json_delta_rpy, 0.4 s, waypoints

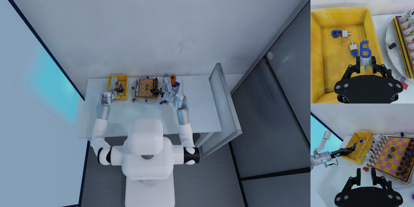R 527 -24 257, 61 69 -39, 49 -71 -51, 23. L 636 268 107, 76 -18 -63, -14 -98 11, 23. Camera -175 -29 1339, 47 -1 -88, 0 -100 1

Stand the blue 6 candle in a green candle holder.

{"right": {"position": {"x": -0.3, "y": 25.5, "z": 19.0}, "rotation": {"roll": 2.3, "pitch": 8.8, "yaw": 5.0}}, "left": {"position": {"x": -31.4, "y": -41.1, "z": 37.1}, "rotation": {"roll": -4.0, "pitch": -7.4, "yaw": -7.9}, "grip": 0.00}}
